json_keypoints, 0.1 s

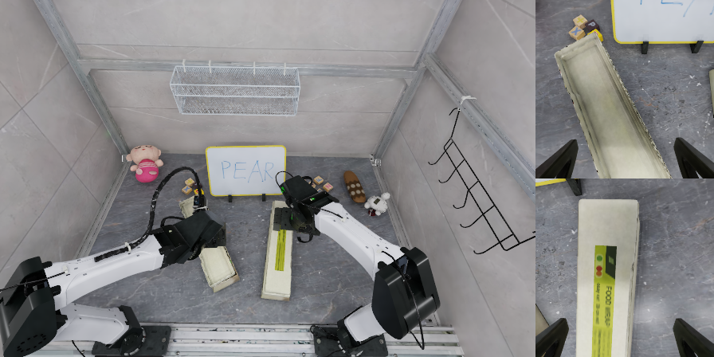R 301 -150 139, 35 9 -93, -5 -99 -11, 93. L 280 124 139, 67 2 -74, 4 -100 1, 93. Camera -119 -53 869, 64 -2 -77, 0 -100 2
{"right": {"points": [258.6, -160.2, 250.3, 304.2, -93.5, 145.0, 298.2, -206.0, 132.1]}, "left": {"points": [198.9, 121.7, 227.7, 281.9, 67.4, 139.5, 277.6, 180.7, 138.7]}}

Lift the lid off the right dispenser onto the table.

{"right": {"points": [251.8, -144.9, 251.2, 284.3, -78.0, 141.3, 273.4, -190.1, 128.3]}, "left": {"points": [182.7, 100.4, 230.3, 269.9, 51.6, 143.0, 261.4, 164.6, 144.9]}}
